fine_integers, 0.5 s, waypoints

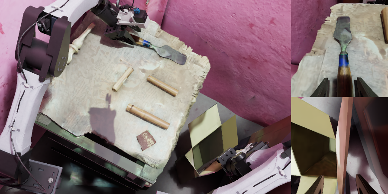R 203 -393 -199, 21 -5 -98, -63 -77 -9, 52. L 482 38 31, -6 -75 -66, -99 10 -2, 48. Camera 0 -17 866, 33 -3 -94, 22 -97 11
20284,-39281,-19860,-29172,10580,-3315,5177,48160,3792,3129,16135,-18090,7513,4753

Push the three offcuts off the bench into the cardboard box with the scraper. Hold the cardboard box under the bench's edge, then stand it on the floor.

20332,-38873,-20035,-29176,10498,-3221,5070,47503,3889,2019,16336,-17811,7121,4627
